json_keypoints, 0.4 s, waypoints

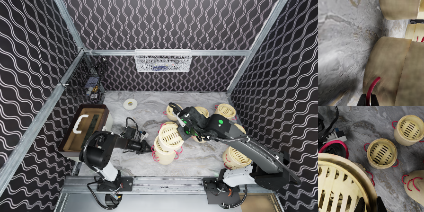R 212 -53 289, 46 33 -83, 58 -81 0, 15. L 194 104 27, -6 -88 -48, -1 -48 88, 7. Camera -115 57 895, 62 0 -79, 0 -100 0
{"right": {"points": [157.2, -91.9, 388.8, 201.8, -38.4, 289.5, 222.0, -66.7, 289.4]}, "left": {"points": [201.3, 209.2, 83.9, 194.2, 97.4, 38.9, 194.5, 110.3, 14.9]}}

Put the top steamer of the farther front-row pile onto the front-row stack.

{"right": {"points": [162.6, -73.7, 377.9, 209.3, -20.8, 280.3, 222.0, -36.2, 280.1]}, "left": {"points": [201.5, 209.4, 84.6, 194.7, 98.0, 38.8, 195.0, 109.8, 16.8]}}
